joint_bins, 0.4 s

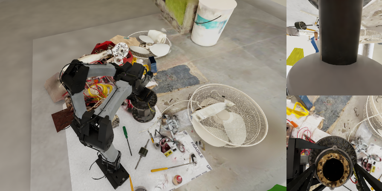R joints 25 88 82 -56 9 15, 352 -14 223, 48 6 -87, 13 -99 0, 94. L joints 3 101 68 -44 71 -105, 347 11 187, 13 -94 -31, 99 14 -3, 91. Camera -5 -392 893, 41 44 -80, 73 -68 0

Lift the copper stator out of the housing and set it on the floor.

128 128 131 128 127 128 104 129 129 129 126 127 128 217
